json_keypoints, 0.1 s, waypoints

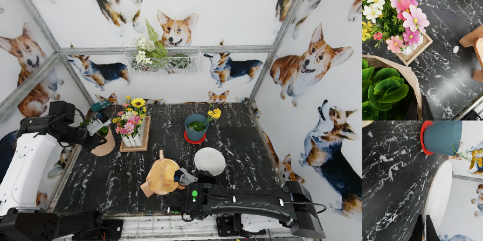R 165 -158 174, 75 -27 -60, 55 -24 80, 5. L 293 274 249, 38 -33 -87, -67 -75 -1, 5. Camera -60 -50 794, 64 -1 -77, -2 -100 0
{"right": {"points": [74.5, -125.4, 245.5, 158.0, -155.1, 163.6, 171.8, -161.2, 183.9]}, "left": {"points": [247.8, 313.7, 352.6, 284.6, 265.2, 248.4, 301.1, 283.6, 248.6]}}

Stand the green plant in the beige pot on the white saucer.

{"right": {"points": [52.5, -72.5, 277.9, 145.2, -73.8, 201.1, 156.6, -74.1, 217.6]}, "left": {"points": [208.7, 255.2, 369.1, 238.4, 197.7, 267.5, 255.2, 208.6, 268.2]}}
